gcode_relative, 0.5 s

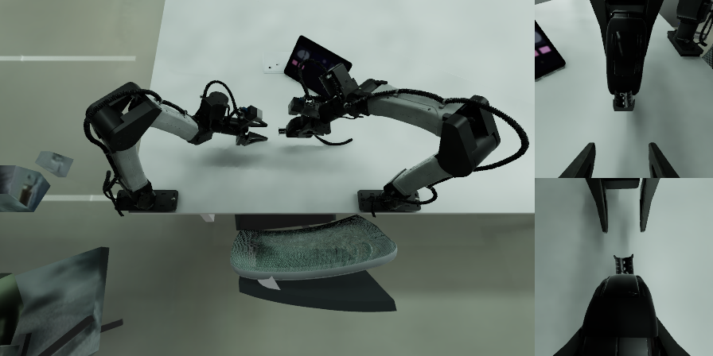R 219 -108 119, 0 64 -77, 100 -1 -1, 43. L 221 13 83, 0 -94 -34, -100 -1 1, 48. Camera -205 2 856, 32 0 -95, 0 -100 0

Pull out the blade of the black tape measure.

T1 G91 G1 X-0.5 Y0.0 Z0.0 A0.0 B0.0 C0.0 S0.0
T2 G91 G1 X1.6 Y-28.0 Z3.0 A0.0 B0.1 C-0.1 S47.2
